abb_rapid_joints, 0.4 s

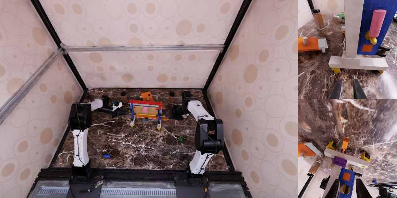R joints 2 102 77 -53 -31 85, 364 -204 116, 16 53 -83, -96 -10 -25, 25. L joints -3 135 94 -48 73 91, 426 131 67, -2 -96 -29, -100 3 -2, 20. Camera -121 -72 885, 64 2 -77, 2 -100 -1
T_ROB_R: MoveAbsJ [2.2,102.5,77.0,-52.8,-31.2,85.0], vmax, fine, tool0;
T_ROB_R: g_MoveTo 24.9;
T_ROB_L: MoveAbsJ [-2.6,135.5,93.7,-48.1,73.0,90.9], vmax, fine, tool0;
T_ROB_L: g_MoveTo 19.8;

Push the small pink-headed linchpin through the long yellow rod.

T_ROB_R: MoveAbsJ [-0.7,101.3,67.8,-39.0,-34.8,66.7], vmax, fine, tool0;
T_ROB_R: g_MoveTo 23.3;
T_ROB_L: MoveAbsJ [-4.0,141.8,101.3,-58.4,70.0,99.7], vmax, fine, tool0;
T_ROB_L: g_MoveTo 18.9;
